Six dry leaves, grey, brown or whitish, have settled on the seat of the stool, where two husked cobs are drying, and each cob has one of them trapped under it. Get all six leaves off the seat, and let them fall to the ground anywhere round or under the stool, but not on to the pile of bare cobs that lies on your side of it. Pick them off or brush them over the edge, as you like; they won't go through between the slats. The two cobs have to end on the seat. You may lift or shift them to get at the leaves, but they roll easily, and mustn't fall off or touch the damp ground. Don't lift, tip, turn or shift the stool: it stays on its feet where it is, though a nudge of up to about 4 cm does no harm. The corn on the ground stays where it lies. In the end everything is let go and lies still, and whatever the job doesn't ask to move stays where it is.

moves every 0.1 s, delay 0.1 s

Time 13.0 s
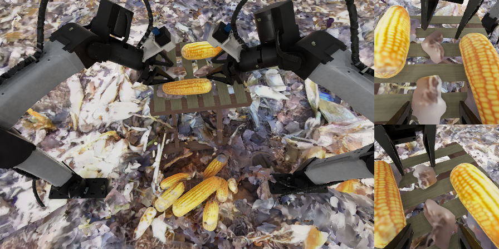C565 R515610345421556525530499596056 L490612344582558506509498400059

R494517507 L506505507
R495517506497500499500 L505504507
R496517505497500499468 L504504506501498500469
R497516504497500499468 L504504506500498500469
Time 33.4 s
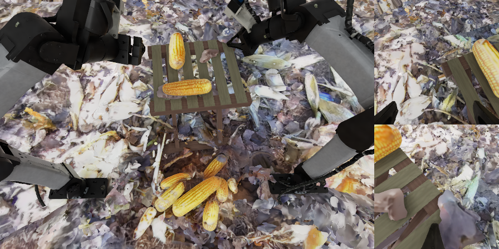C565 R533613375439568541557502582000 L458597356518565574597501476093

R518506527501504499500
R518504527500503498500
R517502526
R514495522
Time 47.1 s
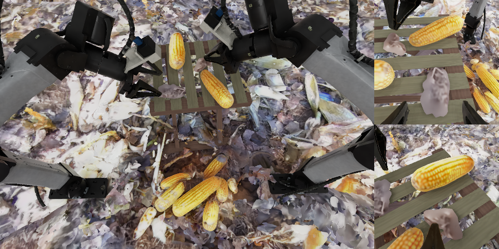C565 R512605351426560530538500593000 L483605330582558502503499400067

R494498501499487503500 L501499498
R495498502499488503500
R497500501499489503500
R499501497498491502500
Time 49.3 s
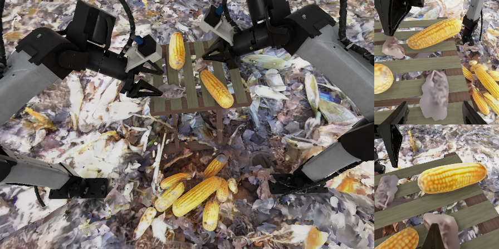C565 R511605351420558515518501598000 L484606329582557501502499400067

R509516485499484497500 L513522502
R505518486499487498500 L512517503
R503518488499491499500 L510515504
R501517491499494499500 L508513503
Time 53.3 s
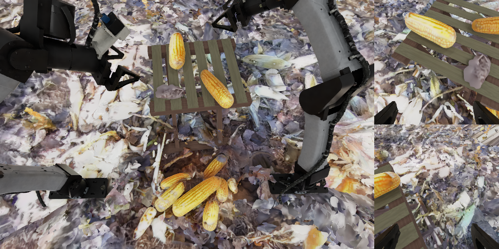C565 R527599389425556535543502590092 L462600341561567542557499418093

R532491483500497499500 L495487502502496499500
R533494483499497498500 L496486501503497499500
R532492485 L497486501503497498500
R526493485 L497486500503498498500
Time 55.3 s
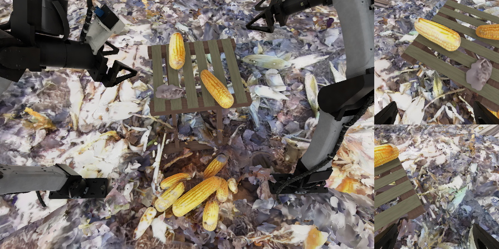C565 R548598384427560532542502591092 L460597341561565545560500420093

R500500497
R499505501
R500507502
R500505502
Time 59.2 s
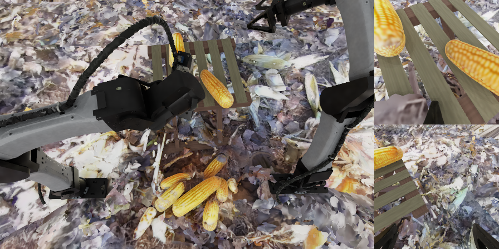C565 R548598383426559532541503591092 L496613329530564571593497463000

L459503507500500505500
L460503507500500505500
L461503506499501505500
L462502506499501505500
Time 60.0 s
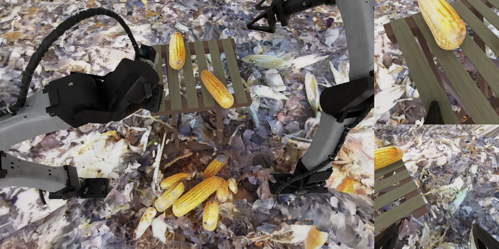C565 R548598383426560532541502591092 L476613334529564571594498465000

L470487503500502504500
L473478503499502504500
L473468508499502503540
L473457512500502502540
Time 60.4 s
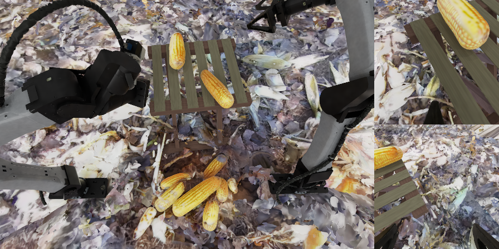C565 R548598383426560532541502591092 L468609336527565571594499465014

L473461513500502502540
L475470512499503504540
L484488505498504506540
L492498500497504506528
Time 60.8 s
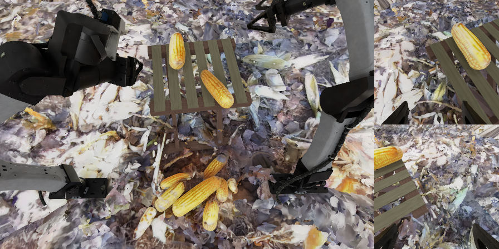C565 R548598383426560532541502591092 L460596342528563573594498466082

L497503496497504505512
L498501497498502503500
L498498497
L498496498
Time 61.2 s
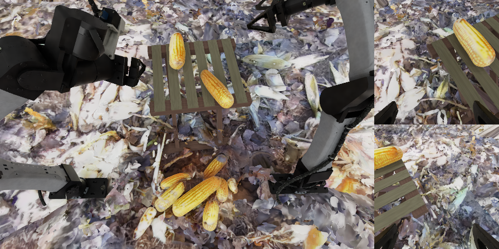C565 R548598383426560532541502591092 L460598342527565571593500464093

L498496498
L499498499
hold
hold
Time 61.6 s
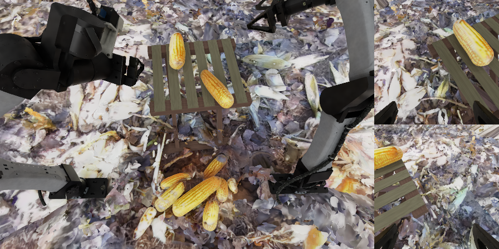C565 R548598383426560532541502591092 L460597341527566570593500464093

hold
hold
hold
hold
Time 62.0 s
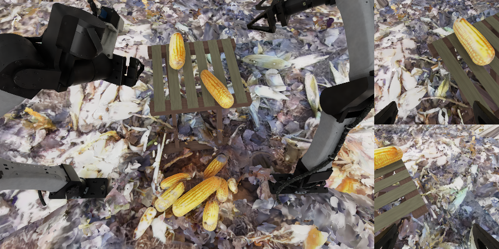C565 R548598383426560532541502591092 L460597341527566570593501464093

hold
hold
hold
hold
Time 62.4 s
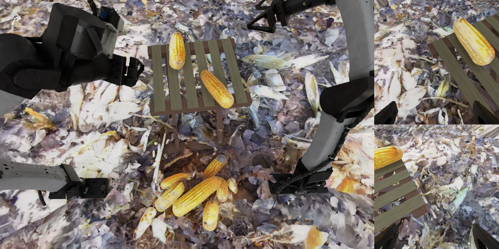C565 R548598383426560532541502591092 L460597341527566570593501464093

hold
hold
hold
hold
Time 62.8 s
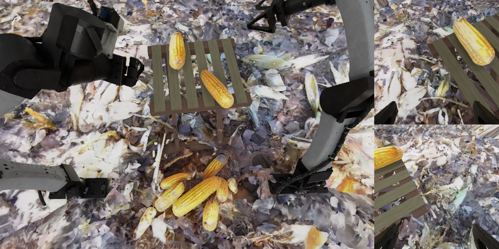C565 R548598383426560532541502591092 L460597341527566570593501464093

done
